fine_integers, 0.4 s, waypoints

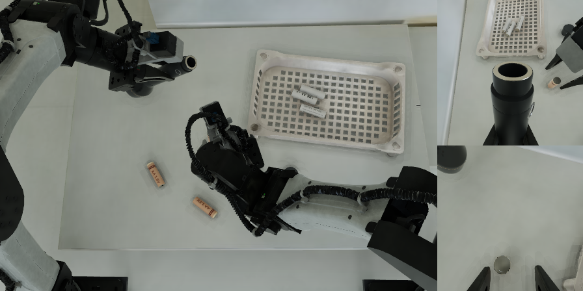R 282 46 38, 71 31 -63, 42 -91 2, 44. L 370 128 143, 6 -72 -69, -99 7 -15, 21. Camera 1 4 853, 31 5 -95, 1 -100 -5
28209,4584,3770,-26291,-5912,-12663,4406,36983,12816,14255,16591,-18954,8682,2114

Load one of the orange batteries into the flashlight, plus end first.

28703,5754,4197,-25809,-6024,-12746,4380,37062,12792,14062,16654,-18926,8605,0
